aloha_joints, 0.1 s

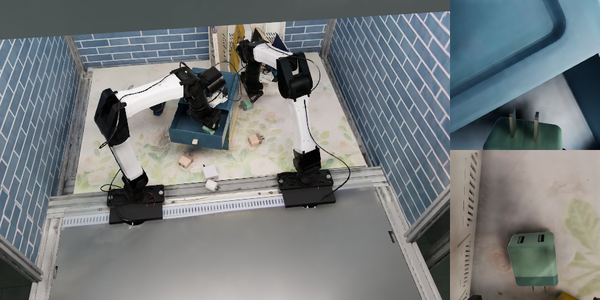R joints 20 121 101 -63 1 99, 408 -164 79, 9 2 -100, -98 -17 -9, 71. L joints -62 87 81 -68 1 -16, 151 23 197, 12 -25 -96, -72 -69 9, 43. Camera -696 67 1150, 61 -7 -79, -11 -99 0
[-1.077, 1.511, 1.417, -1.191, 0.019, -0.275, 0.45, 0.344, 2.120, 1.757, -1.101, 0.022, 1.732, 0.76]

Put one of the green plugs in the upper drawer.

[-1.077, 1.511, 1.417, -1.192, 0.019, -0.276, 0.33, 0.344, 2.120, 1.757, -1.101, 0.022, 1.732, 0.76]
